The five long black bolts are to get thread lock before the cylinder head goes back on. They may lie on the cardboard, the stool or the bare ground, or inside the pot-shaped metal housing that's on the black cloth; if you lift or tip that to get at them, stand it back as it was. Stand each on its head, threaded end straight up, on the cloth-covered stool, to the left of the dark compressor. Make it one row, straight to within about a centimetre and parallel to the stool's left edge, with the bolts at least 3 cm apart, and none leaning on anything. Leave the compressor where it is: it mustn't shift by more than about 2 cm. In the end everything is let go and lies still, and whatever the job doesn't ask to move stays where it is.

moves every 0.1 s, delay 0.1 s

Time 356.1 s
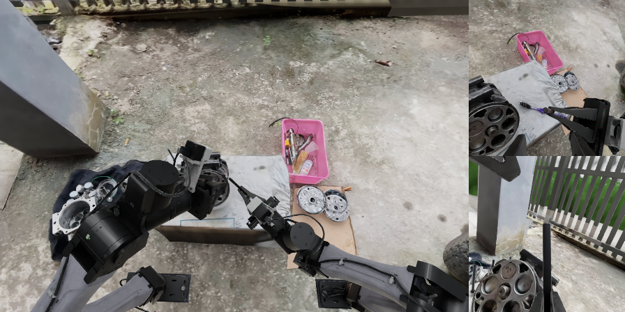C563 R499646301433489573573472563007 L486624297560559555579470446041

R498472497507499507494 L505495495498502497500
R499472498507499507494 L504495495498502497500
R499473498507499507494 L504495496498501497500
R499472498507499507494 L503495496498501497500
R499472498507499507494 L503495496498501497500
R499471498507499507494 L503495496498501497500
R499472497507499507494 L503495496498501497500
R499471497507499507494 L503495496498501497500
R499471497507499507494 L503495496498501497500
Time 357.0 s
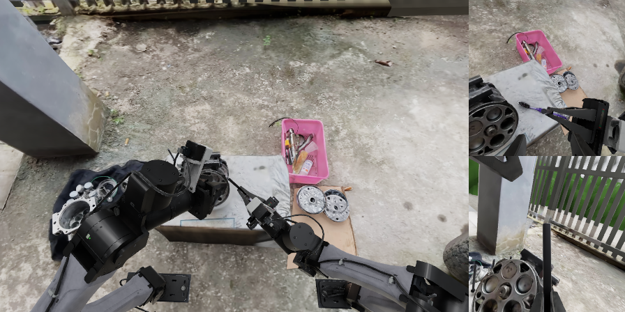C563 R499646301433489573573472563007 L487624297560559554579469447041

R499472498507499507494 L503496497
R499471498507499507494 L502498498
R499471497507499507494 L501500499
R499471497507499507494 L501500499
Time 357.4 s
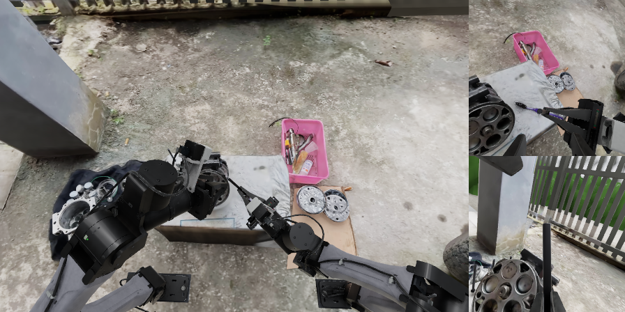C563 R499646301433489573573472563007 L487623296561558554578467447041

R499472498507499507494
R499472498507499507494
R499471498507499507494
R499472498507499507494
R499471497507499507494
R499471498507499507494
R499472498507499507494
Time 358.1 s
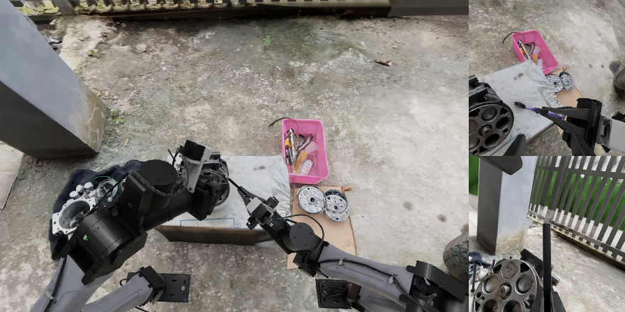C563 R499646301433489573573472563007 L487622296562558553577466446041

R499472498507499507494
R499471497507499507494
R499471498507499507494
R499472498507499507494
R499472498507499507494
R499471498507499507494
R499471497507499507494
R499471498507499507494
R499472498507499507494
R499472498507499507494
R499471497507499507494
R499472497507499507494
R499471498507499507494
R499471497507499507494
R500476498505499507494 L505511505494497500500
R502480498504499507494 L510523510487494500500
R502480498504499507494 L513531513482492500500
R501480498504499506494 L514534513481491499500
